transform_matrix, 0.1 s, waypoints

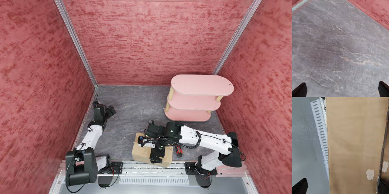R 47 9 181, -21 28 -94, 95 -19 -26, 95. L 351 347 129, 79 7 -61, 39 -83 40, 96. Camera -128 61 899, 63 0 -78, 1 -100 1
right matrix: 0.249 0.947 -0.205 0.047 0.942 -0.187 0.280 0.009 0.227 -0.263 -0.938 0.181; gripper: 0.095
left matrix: 0.480 0.391 0.785 0.351 0.556 -0.828 0.072 0.347 0.678 0.402 -0.615 0.129; gripper: 0.096

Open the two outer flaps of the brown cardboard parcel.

right matrix: 0.259 0.948 -0.186 0.053 0.924 -0.187 0.333 0.015 0.281 -0.259 -0.924 0.178
